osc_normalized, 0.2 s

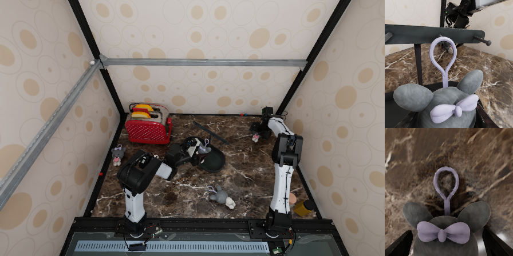R 558 -386 21, 34 -5 -94, -53 -84 -15, 88. L 350 -2 125, 47 -87 -15, -86 -49 13, 57. Camera -139 71 893, 65 -1 -76, 0 -100 2

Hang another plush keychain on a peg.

[-0.003, 0.000, -0.004, 0.000, 0.000, 0.000, -0.88, -0.003, -0.001, -0.004, 0.000, 0.000, 0.000, 0.02]
